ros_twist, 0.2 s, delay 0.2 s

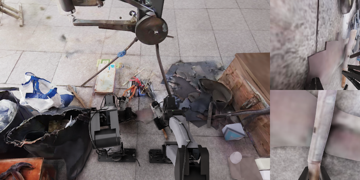R 183 -97 24, 24 18 -96, 51 -86 -3, 17. L 221 46 17, 25 -74 -63, 3 -64 77, 0. Camera -154 39 933, 52 1 -86, 3 -100 0

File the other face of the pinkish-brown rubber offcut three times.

right_twist: {linear: {x: -0.032, y: 0.109, z: -0.012}, angular: {x: 0.01, y: 0.04, z: 0.06}}
right_gripper: {position: 0.000}
left_twist: {linear: {x: 0.000, y: 0.000, z: 0.000}, angular: {x: 0.00, y: 0.00, z: 0.00}}
left_gripper: {position: 0.000}
